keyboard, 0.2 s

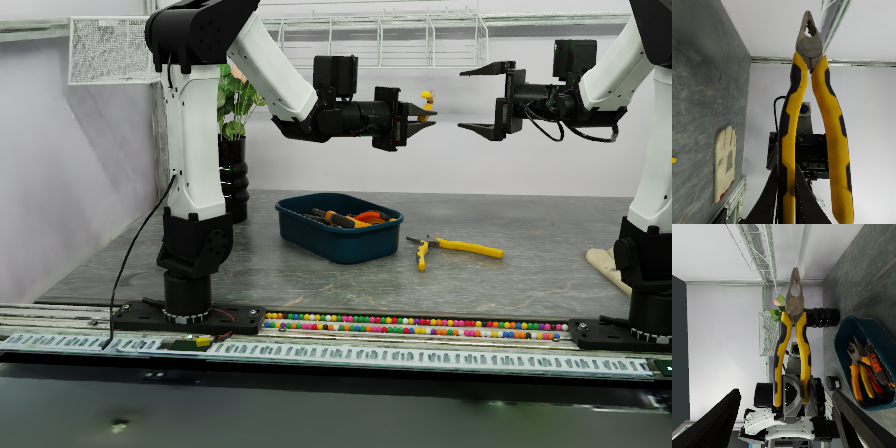R 224 131 1200, -86 1 51, 1 100 -2, 81. L 156 160 1183, 90 5 43, 3 -100 5, 12. Camera 394, 0 28 96, 100 0 0

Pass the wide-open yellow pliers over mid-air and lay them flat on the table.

L> x12
